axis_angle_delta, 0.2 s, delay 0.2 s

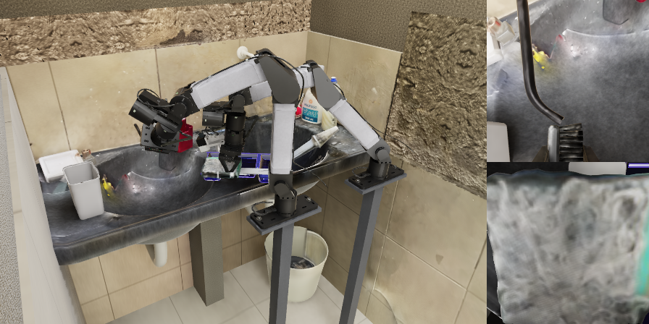R 234 236 68, 13 5 -99, 78 -62 8, 67. L 287 463 167, 74 7 -67, -23 -91 -34, 22. Camera -682 735 663, 75 -45 -49, -51 -86 0

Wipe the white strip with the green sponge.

right position: -1.7 1.7 0.8; rotation: 0.90 -0.10 0.42 4.1; gripper: 2.7
left position: 0.0 0.0 0.0; gripper: 0.0
